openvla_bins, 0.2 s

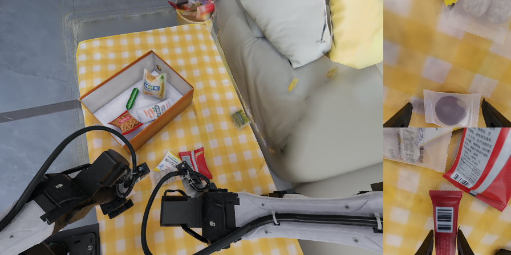R 19 211 536, -11 24 97, 86 -47 21, 28. L -208 182 548, 8 25 96, 52 82 -26, 84. Camera 612, 9 -34 -93

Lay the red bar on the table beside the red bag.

127 128 127 128 127 128 66 128 128 128 128 128 128 235
